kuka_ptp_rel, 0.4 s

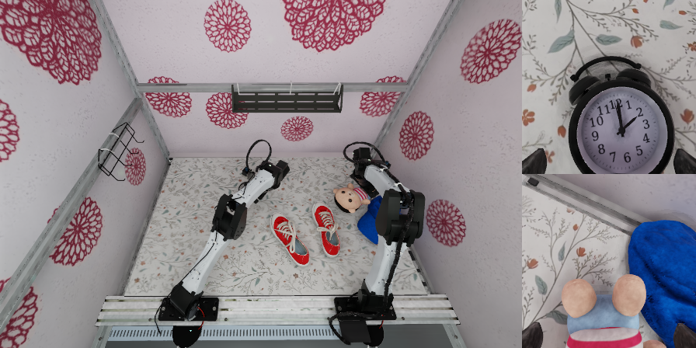R joints -6 120 96 -46 31 52, 463 -434 108, 26 -54 -80, -90 -44 1, 93. L joints -35 152 142 -77 -35 -90, 479 85 55, 38 44 -82, 81 -58 7, 93. Camera -122 57 890, 64 0 -77, 0 -100 0

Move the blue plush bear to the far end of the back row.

R: PTP_REL {A1 -0.61, A2 1.57, A3 -1.83, A4 3.53, A5 -0.47, A6 -0.68}
L: PTP_REL {A1 0.66, A2 0.13, A3 -3.14, A4 3.98, A5 -0.12, A6 0.64}
